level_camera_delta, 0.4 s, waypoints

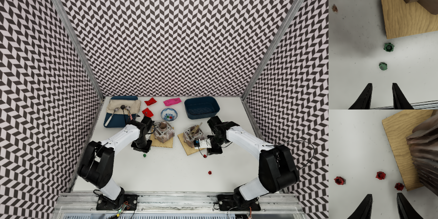R 251 827 365, -17 99 0, -1 0 100, 36. L -127 829 367, 0 100 -1, 96 0 -26, 35. Camera 899, -1 78 63, 100 1 0

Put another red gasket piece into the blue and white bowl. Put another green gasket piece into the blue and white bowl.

R494543493500501500501 L500550498499500500501
